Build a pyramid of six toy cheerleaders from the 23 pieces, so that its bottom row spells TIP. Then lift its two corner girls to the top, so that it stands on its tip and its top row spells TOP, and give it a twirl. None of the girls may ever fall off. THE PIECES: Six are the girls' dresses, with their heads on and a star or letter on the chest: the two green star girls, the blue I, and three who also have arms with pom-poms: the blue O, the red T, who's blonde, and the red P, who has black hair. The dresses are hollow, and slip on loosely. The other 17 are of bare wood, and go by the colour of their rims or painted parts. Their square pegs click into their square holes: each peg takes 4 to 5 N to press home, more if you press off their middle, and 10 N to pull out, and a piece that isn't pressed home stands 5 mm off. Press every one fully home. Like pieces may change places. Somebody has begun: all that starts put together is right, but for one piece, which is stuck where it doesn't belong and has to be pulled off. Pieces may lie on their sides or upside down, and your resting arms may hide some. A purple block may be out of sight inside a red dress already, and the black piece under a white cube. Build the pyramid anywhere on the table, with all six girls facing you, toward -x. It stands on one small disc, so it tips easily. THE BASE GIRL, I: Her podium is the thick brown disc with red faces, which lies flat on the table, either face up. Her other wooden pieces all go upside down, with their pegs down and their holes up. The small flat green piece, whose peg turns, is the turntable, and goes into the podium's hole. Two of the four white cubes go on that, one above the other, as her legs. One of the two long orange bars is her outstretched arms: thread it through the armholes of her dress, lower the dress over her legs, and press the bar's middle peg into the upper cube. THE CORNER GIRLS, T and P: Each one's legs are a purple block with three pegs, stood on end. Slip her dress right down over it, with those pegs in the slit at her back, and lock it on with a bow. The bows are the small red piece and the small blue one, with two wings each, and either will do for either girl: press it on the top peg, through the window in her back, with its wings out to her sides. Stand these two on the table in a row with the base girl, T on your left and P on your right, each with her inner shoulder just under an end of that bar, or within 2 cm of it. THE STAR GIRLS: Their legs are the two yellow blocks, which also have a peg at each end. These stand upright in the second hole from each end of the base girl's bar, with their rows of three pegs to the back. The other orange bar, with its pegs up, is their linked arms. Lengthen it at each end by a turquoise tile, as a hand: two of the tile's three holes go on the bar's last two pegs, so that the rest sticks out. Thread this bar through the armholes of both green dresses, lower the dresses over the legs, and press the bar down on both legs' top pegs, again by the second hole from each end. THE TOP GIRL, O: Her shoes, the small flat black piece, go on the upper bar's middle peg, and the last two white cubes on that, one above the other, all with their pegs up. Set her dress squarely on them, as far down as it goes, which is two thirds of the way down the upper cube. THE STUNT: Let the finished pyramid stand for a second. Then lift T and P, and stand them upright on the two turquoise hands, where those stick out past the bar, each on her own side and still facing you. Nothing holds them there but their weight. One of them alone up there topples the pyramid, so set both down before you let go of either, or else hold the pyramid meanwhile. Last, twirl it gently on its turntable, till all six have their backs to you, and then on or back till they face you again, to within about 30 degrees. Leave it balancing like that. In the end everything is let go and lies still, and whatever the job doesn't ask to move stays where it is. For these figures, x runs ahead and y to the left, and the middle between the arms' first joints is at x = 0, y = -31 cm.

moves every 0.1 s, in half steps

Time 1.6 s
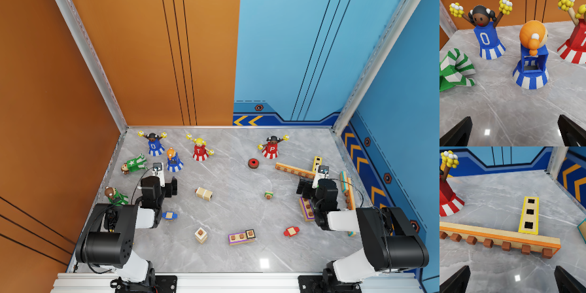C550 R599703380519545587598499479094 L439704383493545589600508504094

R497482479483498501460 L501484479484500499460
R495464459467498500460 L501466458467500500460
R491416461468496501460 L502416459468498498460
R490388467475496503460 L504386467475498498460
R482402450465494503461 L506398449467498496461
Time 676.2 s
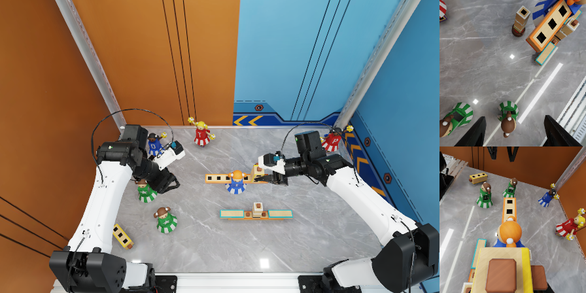C550 R528656355414548516502471596043 L462661350544587524566488426064

L428536483472448511500
L427536480472448511500
L430534476472448511500
L432532473472448511500
L434532470470450509500
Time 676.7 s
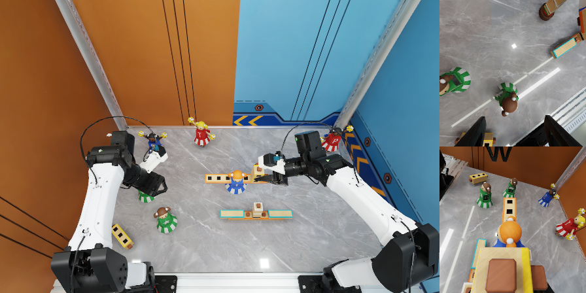C550 R528656355414548516502471596043 L450667347535591522584480449064

L435532468470448509500
L436530466472448511500
L437530465472448511500
L437528462472448511500
L437528462475448510500
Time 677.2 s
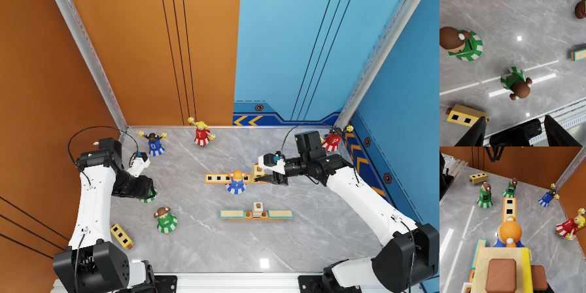C550 R528656355414548516502471596043 L439672343526595517595477481064

L438528460475448510500
L439526461476446511500
L440524460476446511500
L441524458476446511500
L444524455476446511500
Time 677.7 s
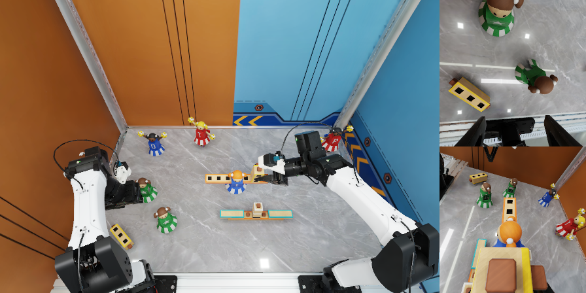C550 R528656355414548516502471596043 L428677337519597512597479515064

L446524454475448510500
L451530450473450509500
L454534449470450509500
L457544451467452507500
L456548458470452507500
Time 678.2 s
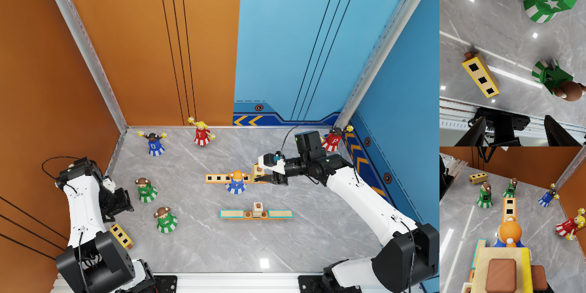C550 R528656355414548516502471596043 L420683329515599504587485546064

L446562473470454507500
L443568485474460507500
L446566496477466509500
L459546498485476509500
L469536492484482506500
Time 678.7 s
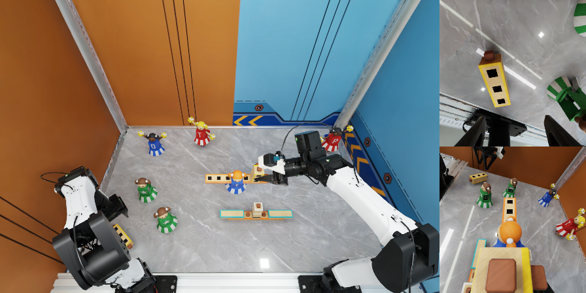C550 R528656355414548516502471596043 L413695327516598495574491567064

L475534487483484504500
L480538480480486502500
L483536478480488502500
L485528479482490503500
L486524481483492501500
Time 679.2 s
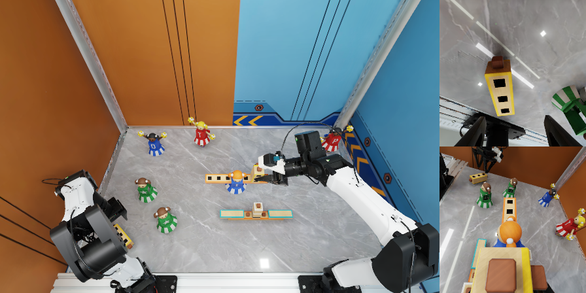C550 R528656355414548516502471596043 L411700326519598491569494572064

L487522480483492501500
L487524480483492501500
L490524479483494501500
L491518480485494502500
L493512481486496503500
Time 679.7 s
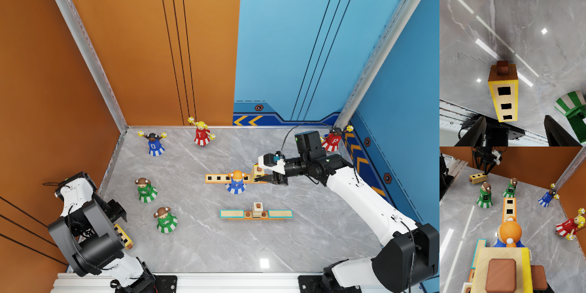C550 R528656355414548516502471596043 L410703325521597488567495574064

L492508483486496503500
L492506483486498503500
L492506483486498503500
L494506484488498504500
L494504484488498504500
L494504484488498504500
L494504484488498504500
L494504484488498504500
L494504484488498504500
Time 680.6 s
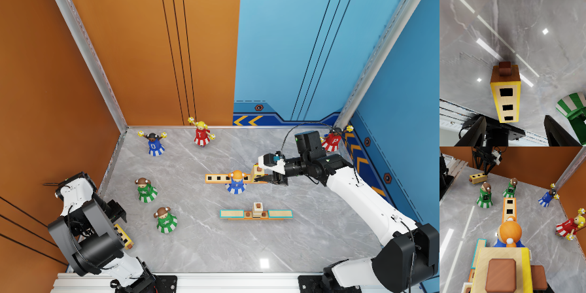C550 R528656355414548516502471596043 L409704325520597487566496575064

L495504485489498502500
L499502487490498501500
L501500491494500498500
L503498492
L504498493
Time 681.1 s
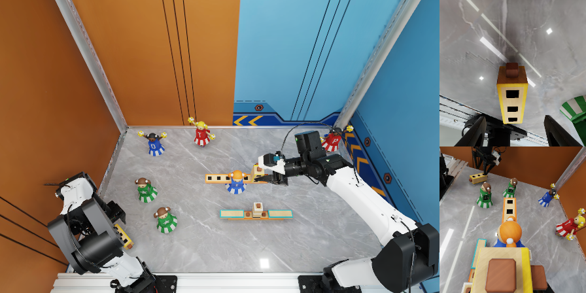C550 R528656355414548516502471596043 L409705323519597484566499575064

L503498495
L503498495
L503498495
L503498495
L503498495
L503498495
L502498497
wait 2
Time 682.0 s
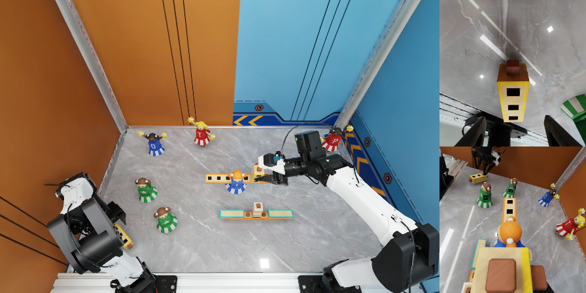C550 R528656355414548516502471596043 L409705323520597483566500575064

hold
L497516501502500504500
L494532501506500506500
L494534501506500506500
L495532504506500506500
L496528507506500506500
L497522505504500505500
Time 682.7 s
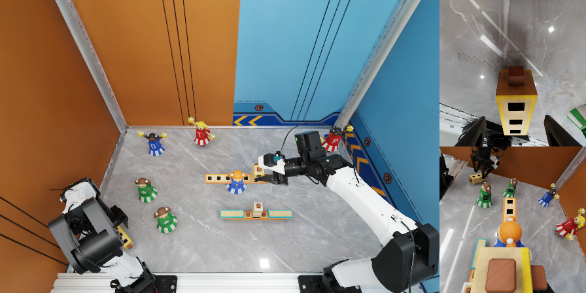C550 R528656355414548516502471596043 L410710321519597483566501575064

L498522503
L498520506
L501524503
L501520503
L502518501502500501500
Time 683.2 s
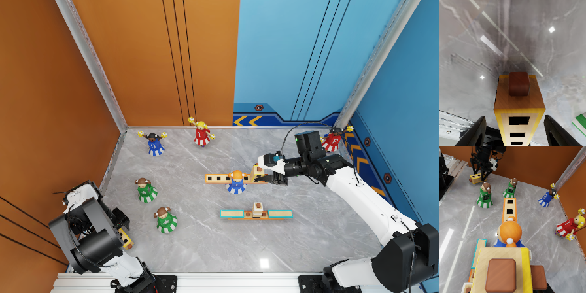C550 R528656355414548516502471596043 L410713320519597483566501575064

L503516499
L506516499500500500500
L504514500
L501510503
L500508504
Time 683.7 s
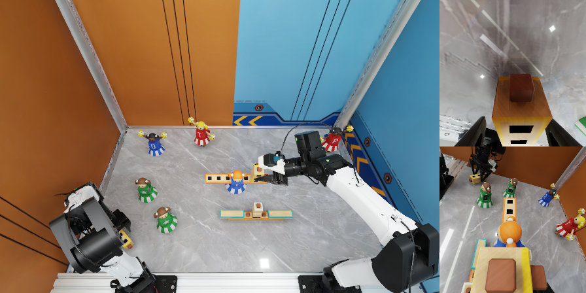C550 R528656355414548516502471596043 L411714320519597482566501575064

L500506504
L500506504
L500506504
L500506504
L500506504
L501506503
L502504501
hold
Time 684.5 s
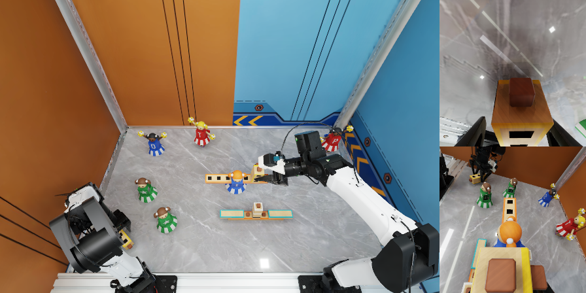C550 R528656355414548516502471596043 L411715320519597483566501575064

hold
hold
L500500500500500500460
L500500500500500500460
L500500500500500500460
